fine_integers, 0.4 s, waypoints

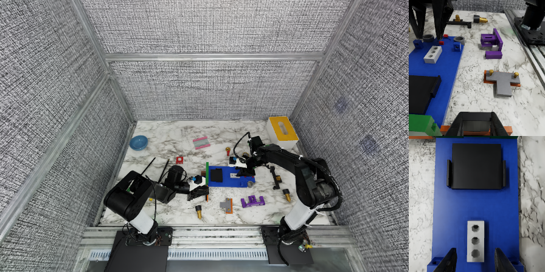R 294 -123 70, 1 54 -84, 100 -2 0, 39. L 191 48 71, 1 -94 -34, -100 -2 4, 25. Camera -138 52 897, 64 0 -77, 0 -100 -1
29441,-12282,6969,-19191,-18813,-5601,3855,19146,4832,7070,14916,-14137,10029,2521

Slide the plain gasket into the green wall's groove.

29447,-12292,6969,-19209,-18797,-5605,3918,19075,4106,8251,14193,-14342,10208,4
